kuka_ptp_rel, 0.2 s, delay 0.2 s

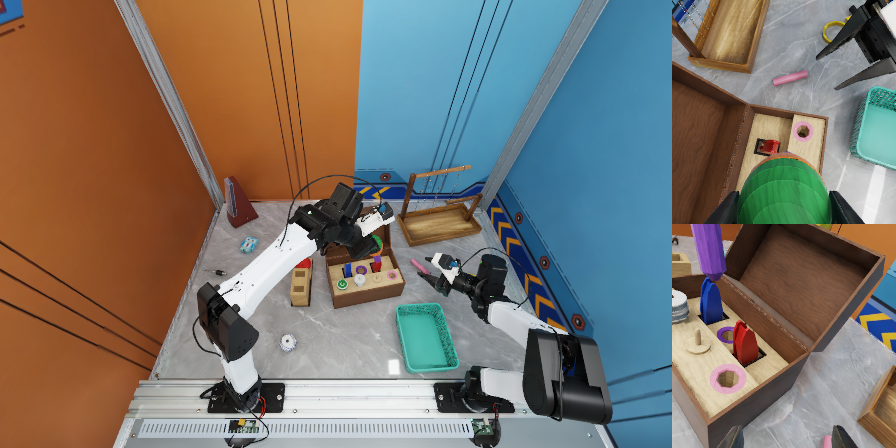R joints -8 74 27 21 -56 -40, 323 -210 147, 61 75 -26, 79 -54 29, 50. L joints -42 101 108 -55 16 22, 321 -34 278, 29 -62 -73, -92 -38 -5, 50. Camera -127 59 879, 65 1 -76, 0 -100 -1

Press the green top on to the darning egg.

R: PTP_REL {A1 0.93, A2 6.37, A3 7.24, A4 -7.68, A5 7.31, A6 1.19}
R: GRIP(51.1)
L: PTP_REL {A1 -0.38, A2 5.52, A3 2.17, A4 1.10, A5 -2.40, A6 -2.77}
L: GRIP(8.6)
